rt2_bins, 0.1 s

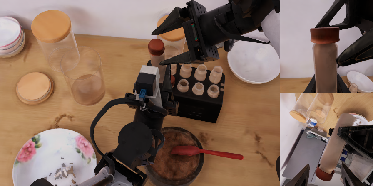R 395 -52 317, 13 81 -58, -93 -11 -36, 54. L 395 -50 248, 91 -35 20, -38 -92 12, 29. Camera 41 42 799, 48 -7 -88, -14 -99 0

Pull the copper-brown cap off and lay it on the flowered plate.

0 129 126 133 138 135 124 105 130 123 134 121 126 128 216
